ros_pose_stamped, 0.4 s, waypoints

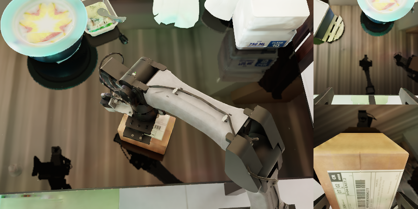R 262 -21 98, 1 -7 -100, 93 -38 3, 92. L 272 355 302, 46 0 -89, 1 -100 0, 92. Camera -4 -4 858, 38 -5 -92, -6 -100 4
right_pose: {position: {x: 0.2619, y: -0.0211, z: 0.0975}, orientation: {x: 0.830, y: 0.557, z: -0.018, w: 0.032}}
right_gripper: {position: 0.0920}
left_pose: {position: {x: 0.2720, y: 0.3552, z: 0.3024}, orientation: {x: 0.972, y: 0.003, z: 0.237, w: 0.001}}
left_gripper: {position: 0.0920}

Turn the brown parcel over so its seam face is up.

right_pose: {position: {x: 0.2605, y: -0.0212, z: 0.0777}, orientation: {x: 0.829, y: 0.557, z: -0.044, w: 0.027}}
right_gripper: {position: 0.0902}
